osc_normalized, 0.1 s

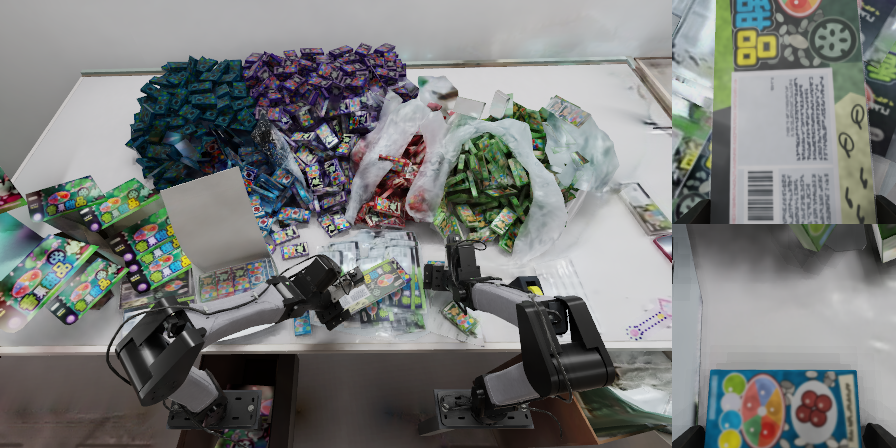R 336 -277 15, 58 -3 -82, -6 -100 0, 92. L 242 17 60, 28 -45 -85, -88 -46 -5, 86. Camera -96 4 917, 56 2 -83, 0 -100 -3

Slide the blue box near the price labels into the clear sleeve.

[0.003, 0.001, 0.000, -0.006, -0.002, -0.002, -1.00, 0.000, 0.000, 0.000, 0.000, 0.000, 0.000, -0.64]
